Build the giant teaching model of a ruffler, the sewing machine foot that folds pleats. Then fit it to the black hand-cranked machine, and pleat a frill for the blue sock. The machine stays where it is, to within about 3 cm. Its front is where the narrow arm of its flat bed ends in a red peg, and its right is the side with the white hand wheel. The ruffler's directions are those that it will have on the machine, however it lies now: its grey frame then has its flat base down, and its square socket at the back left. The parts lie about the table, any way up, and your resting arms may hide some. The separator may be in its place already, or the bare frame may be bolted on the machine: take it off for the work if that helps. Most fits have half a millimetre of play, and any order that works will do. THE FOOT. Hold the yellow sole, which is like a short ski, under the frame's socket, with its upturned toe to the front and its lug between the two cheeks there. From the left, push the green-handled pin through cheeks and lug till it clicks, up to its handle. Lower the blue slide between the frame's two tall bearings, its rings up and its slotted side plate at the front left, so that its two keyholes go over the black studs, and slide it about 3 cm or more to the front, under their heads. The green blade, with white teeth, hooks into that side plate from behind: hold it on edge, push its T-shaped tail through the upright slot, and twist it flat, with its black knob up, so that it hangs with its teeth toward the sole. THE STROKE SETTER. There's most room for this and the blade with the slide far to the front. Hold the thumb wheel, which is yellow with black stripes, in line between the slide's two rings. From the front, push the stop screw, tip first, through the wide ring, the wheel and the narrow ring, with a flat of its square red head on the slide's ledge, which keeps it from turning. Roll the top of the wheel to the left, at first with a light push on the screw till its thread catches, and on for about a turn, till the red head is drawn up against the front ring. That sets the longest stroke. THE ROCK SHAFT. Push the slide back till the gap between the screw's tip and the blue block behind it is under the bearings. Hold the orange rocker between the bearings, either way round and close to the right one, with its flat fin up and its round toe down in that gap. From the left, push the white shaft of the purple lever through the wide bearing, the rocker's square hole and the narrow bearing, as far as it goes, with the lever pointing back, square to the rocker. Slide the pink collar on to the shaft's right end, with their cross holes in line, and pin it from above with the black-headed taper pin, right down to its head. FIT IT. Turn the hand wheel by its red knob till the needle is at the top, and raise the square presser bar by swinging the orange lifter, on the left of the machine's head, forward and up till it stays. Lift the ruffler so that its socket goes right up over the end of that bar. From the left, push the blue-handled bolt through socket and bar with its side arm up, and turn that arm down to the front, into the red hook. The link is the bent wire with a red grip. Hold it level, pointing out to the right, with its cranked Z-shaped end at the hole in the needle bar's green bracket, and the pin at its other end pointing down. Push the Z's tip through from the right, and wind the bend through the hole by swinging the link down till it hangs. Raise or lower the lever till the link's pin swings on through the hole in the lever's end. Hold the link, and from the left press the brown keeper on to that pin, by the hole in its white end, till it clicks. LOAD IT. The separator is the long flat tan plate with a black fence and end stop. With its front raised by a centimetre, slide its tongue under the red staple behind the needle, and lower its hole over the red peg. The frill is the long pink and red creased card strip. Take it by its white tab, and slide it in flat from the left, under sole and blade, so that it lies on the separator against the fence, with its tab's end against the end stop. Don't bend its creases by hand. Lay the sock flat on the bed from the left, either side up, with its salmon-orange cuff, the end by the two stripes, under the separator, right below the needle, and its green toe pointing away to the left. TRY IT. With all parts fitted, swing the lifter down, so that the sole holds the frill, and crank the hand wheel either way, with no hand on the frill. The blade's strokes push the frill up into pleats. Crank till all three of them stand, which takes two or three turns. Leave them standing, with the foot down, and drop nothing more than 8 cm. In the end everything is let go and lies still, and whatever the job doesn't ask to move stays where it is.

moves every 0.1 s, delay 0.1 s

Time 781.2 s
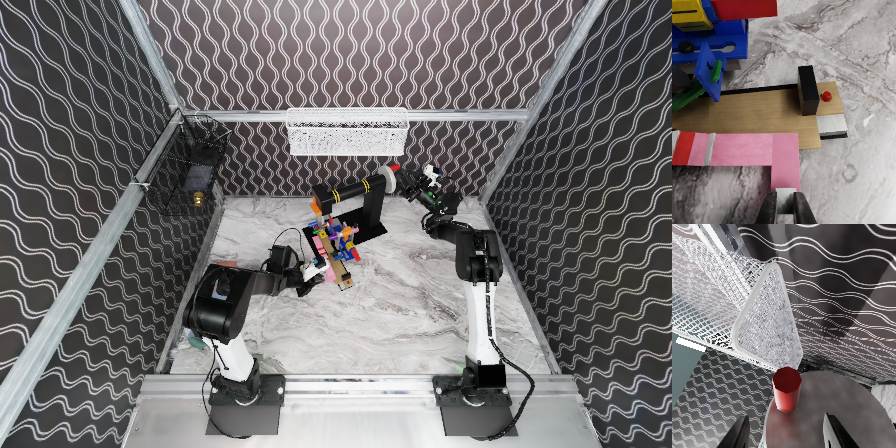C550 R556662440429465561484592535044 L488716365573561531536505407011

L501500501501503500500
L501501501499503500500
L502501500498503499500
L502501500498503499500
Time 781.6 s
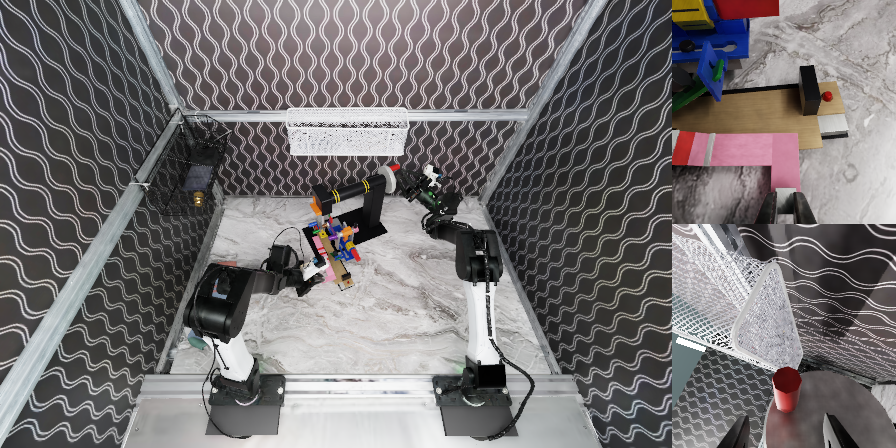C550 R556662440429465561484592535044 L488716366573561530536503407011

L502501499498503499500
L502501499
L502501499
L502501499
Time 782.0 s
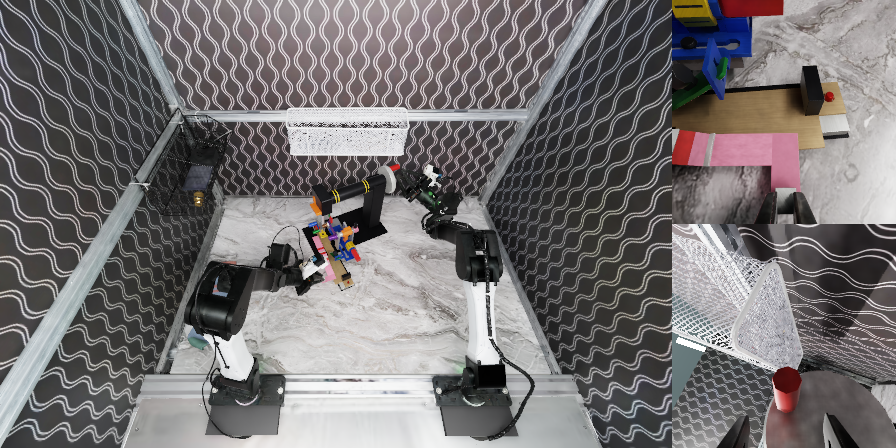C550 R556662440429465561484592535044 L488717366574561528536500407011

L502501499
L502501499
L502501499
L502501499
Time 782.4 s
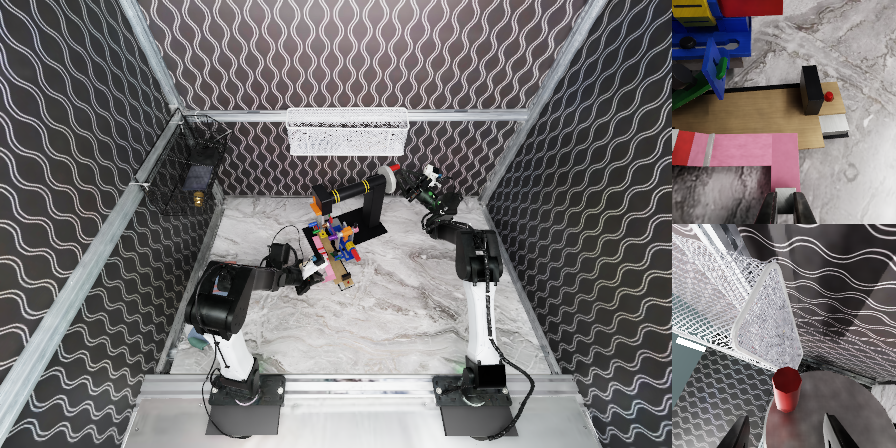C550 R556662440429465561484592535044 L488717366574561528535500406011

L502501499
L502501499
hold
hold
